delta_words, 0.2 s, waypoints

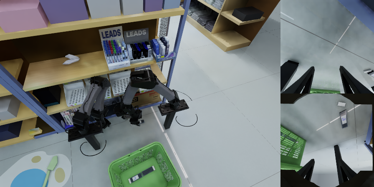R -6 978 499, 37 93 -6, 19 -1 98, 64. L -299 1127 504, 8 100 -2, 68 -3 74, 64. Camera 1191, 0 79 62, 100 0 0

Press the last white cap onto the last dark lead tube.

R left 47 down 63 away 41 tipaway 1 cw 3 tipleft 5 open 1 L left 4 down 3 near 12 tipnear 2 ccw 1 close 1
